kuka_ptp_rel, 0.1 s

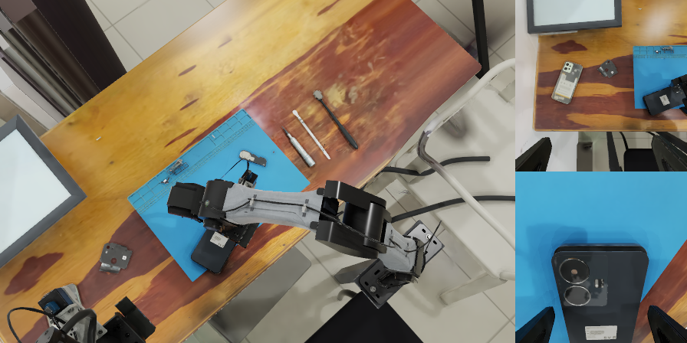R joints 37 122 90 -58 0 106, 317 9 34, -1 -1 -100, -94 -35 1, 88. L joints 13 75 98 -82 5 11, 275 275 328, 51 2 -86, 1 -100 -2, 92. Camera 152 61 1090, 20 -17 -97, -65 -76 0

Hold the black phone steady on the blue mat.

R: PTP_REL {A1 0.02, A2 -2.18, A3 0.16, A4 -0.39, A5 0.08, A6 0.00}
R: GRIP(88.9)
L: PTP_REL {A1 -1.96, A2 -2.17, A3 -5.74, A4 4.09, A5 1.27, A6 3.05}
